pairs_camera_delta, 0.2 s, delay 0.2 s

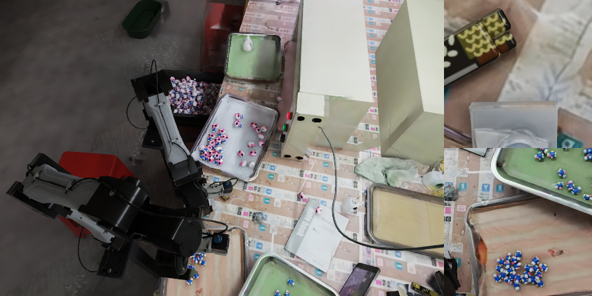R -55 219 641, 44 49 75, -15 86 -48, 92. L -58 186 995, 24 47 85, 22 83 -52, 70. Camera 974, 0 -51 -86

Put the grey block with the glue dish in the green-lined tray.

R: position x=+0 y=+0 z=+0 | L: position x=+7 y=+2 z=+12 rotation rx=+1.7 ry=-1.3 rz=-0.5 grip=-1
